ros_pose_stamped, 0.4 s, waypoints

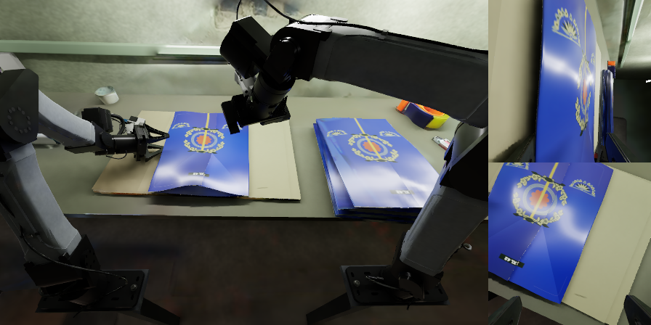R 305 -12 216, 47 19 -86, 37 -93 -1, 92. L 415 263 51, 45 -81 -36, 4 -39 92, 59. Camera -105 11 536, 66 -2 -75, -2 -100 1
right_pose: {position: {x: 0.3047, y: -0.0125, z: 0.2160}, orientation: {x: -0.948, y: -0.179, z: -0.259, w: 0.053}}
right_gripper: {position: 0.0922}
left_pose: {position: {x: 0.4153, y: 0.2630, z: 0.0514}, orientation: {x: 0.812, y: 0.147, z: 0.182, w: 0.535}}
left_gripper: {position: 0.0592}

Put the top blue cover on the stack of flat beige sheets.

right_pose: {position: {x: 0.3099, y: 0.0094, z: 0.2174}, orientation: {x: -0.944, y: -0.179, z: -0.272, w: 0.055}}
left_pose: {position: {x: 0.4261, y: 0.2799, z: 0.0627}, orientation: {x: 0.818, y: 0.121, z: 0.209, w: 0.521}}
left_gripper: {position: 0.0600}
